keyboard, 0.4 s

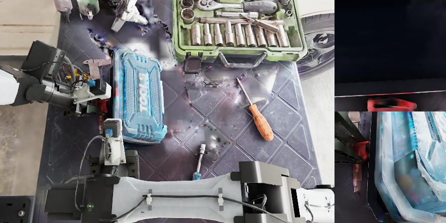R -82 621 147, -1 62 78, 100 -1 2, 0. L -144 681 266, 72 70 1, 2 -1 -100, 39. Camera 704, 5 94 35, 100 -5 0

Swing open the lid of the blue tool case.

R> d1 w1 L> f2 s1 e1 x39
